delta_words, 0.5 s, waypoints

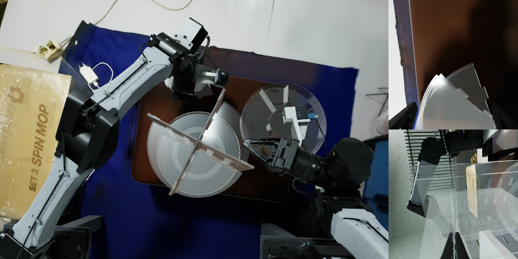R 115 601 70, -91 16 39, 13 99 -10, 3. L 4 813 273, 30 95 -1, -21 6 -98, 93. Camera 835, 0 99 16, 100 0 0

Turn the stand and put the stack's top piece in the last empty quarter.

R right 0 tipaway 0 open 22 L left 1 down 2 near 1 tipaway 0 close 18
